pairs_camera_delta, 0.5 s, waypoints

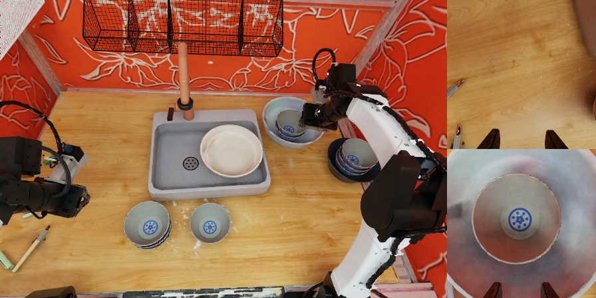R 262 -80 766, -16 14 98, 98 16 13, 32. L -351 117 583, 3 21 98, 98 21 -7, 38. Camera 717, 7 -56 -83

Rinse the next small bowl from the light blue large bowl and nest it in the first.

R: position x=+27 y=-30 z=+20 rotation rx=-1.5 ry=-1.5 rz=-1.0 grip=+1 | L: position x=+0 y=+1 z=+1 rotation rx=+0.1 ry=-0.2 rz=-0.1 grip=+1
